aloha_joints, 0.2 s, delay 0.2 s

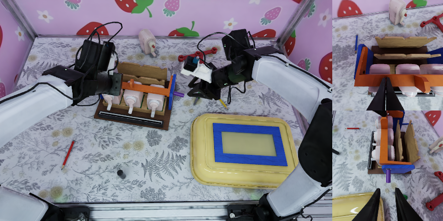R joints 13 104 79 -44 -39 -57, 373 -108 142, 13 68 -72, 98 -20 -1, 30. L joints -25 95 68 -26 -9 -10, 404 152 137, 60 -11 -79, -19 -98 -1, 0. Camera 0 -3 696, 47 -3 -88, -2 -100 3
[-0.435, 1.661, 1.181, -0.448, -0.164, -0.174, 0.00, 0.232, 1.822, 1.386, -0.769, -0.676, -1.002, 0.33]

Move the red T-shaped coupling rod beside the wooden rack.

[-0.443, 1.613, 1.232, -0.495, -0.171, -0.182, 0.00, 0.227, 1.815, 1.413, -0.817, -0.654, -1.038, 0.33]
